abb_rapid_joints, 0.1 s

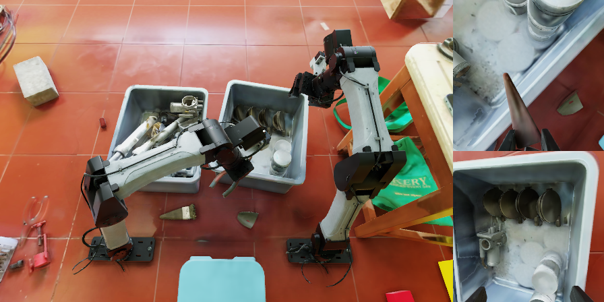R joints 4 109 122 -84 -16 17, 407 -240 260, 30 29 -91, -14 -93 -34, 71. L joints -61 105 102 -67 -1 -5, 203 -56 190, 17 -28 -94, -83 -55 2, 23. Camera -121 -12 903, 47 0 -88, 1 -100 1
T_ROB_R: MoveAbsJ [3.9,109.2,122.2,-83.7,-15.5,17.3], vmax, fine, tool0;
T_ROB_R: g_MoveTo 70.9;
T_ROB_L: MoveAbsJ [-61.0,105.2,101.9,-67.4,-0.5,-5.2], vmax, fine, tool0;
T_ROB_L: g_MoveTo 23.4;

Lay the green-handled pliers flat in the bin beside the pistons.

T_ROB_R: g_MoveTo 72.0;
T_ROB_L: MoveAbsJ [-58.1,112.6,113.3,-70.8,-3.7,-10.7], vmax, fine, tool0;
T_ROB_L: g_MoveTo 0.0;
